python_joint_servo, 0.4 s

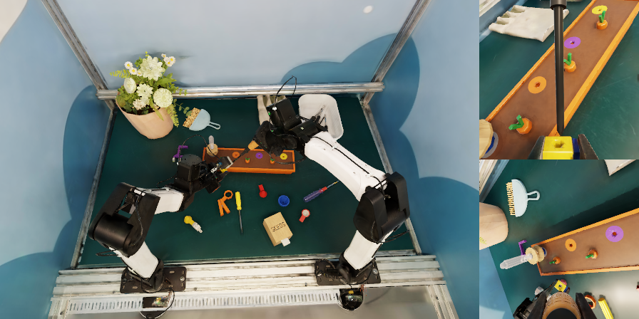R joints 31 103 89 -38 -9 64, 401 -40 196, 44 43 -79, -37 -72 -59, 26. L joints -23 99 35 32 22 30, 358 83 73, 58 -65 -50, -81 -52 -27, 26. Camera -88 44 935, 49 -2 -87, -3 -100 1
right.servo_j([0.536, 1.796, 1.549, -0.662, -0.158, 1.122])
right.gripper.move(0.026)
left.servo_j([-0.396, 1.736, 0.613, 0.566, 0.380, 0.528])
left.gripper.move(0.026)

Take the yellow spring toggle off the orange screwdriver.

right.servo_j([0.536, 1.796, 1.549, -0.662, -0.159, 1.123])
right.gripper.move(0.000)
left.servo_j([-0.387, 1.736, 0.589, 0.609, 0.390, 0.538])
left.gripper.move(0.000)
